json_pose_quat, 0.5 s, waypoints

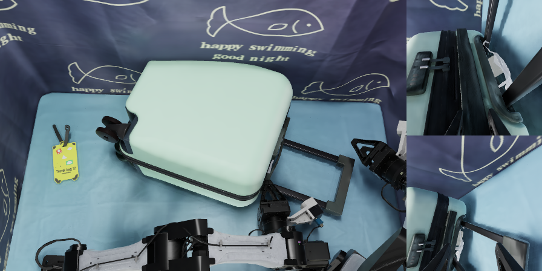R 299 -363 145, 72 50 -47, -5 -65 -76, 53. L 204 -141 96, 97 10 -21, -21 -1 -98, 29. Camera -79 10 1061, 40 1 -92, 3 -100 0
{"right": {"position": [0.299, -0.363, 0.145], "rotation": [0.377, -0.838, 0.188, -0.347], "gripper": 0.053}, "left": {"position": [0.204, -0.141, 0.096], "rotation": [0.470, -0.576, 0.522, -0.419], "gripper": 0.029}}

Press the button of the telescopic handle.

{"right": {"position": [0.299, -0.362, 0.148], "rotation": [0.365, -0.843, 0.182, -0.351], "gripper": 0.052}, "left": {"position": [0.208, -0.141, 0.108], "rotation": [0.483, -0.561, 0.511, -0.436], "gripper": 0.019}}
